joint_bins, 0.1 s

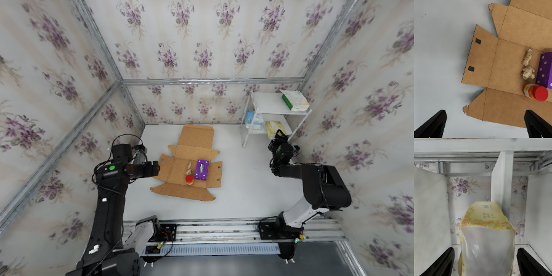R joints -6 100 38 61 11 91, 463 -384 186, 96 -29 0, 0 2 -100, 74. L joints 16 61 61 -63 13 6, 243 334 193, 49 -9 -87, 7 -99 14, 90. Camera -56 59 788, 64 -1 -77, -2 -100 1

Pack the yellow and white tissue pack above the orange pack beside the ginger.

128 128 128 128 128 128 174 128 129 123 140 137 117 246
